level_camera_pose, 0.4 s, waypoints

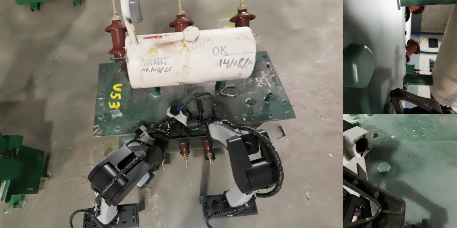R -16 790 281, -86 49 11, 21 14 97, 45. L -29 785 274, 30 16 94, 4 -99 16, 76. Camera 803, -1 92 38, 100 1 0
R496697320414549511521514597045 L493696319530516594504401516076

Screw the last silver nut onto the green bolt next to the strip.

R496697322412546487490509599040 L493695318530513594502401513076
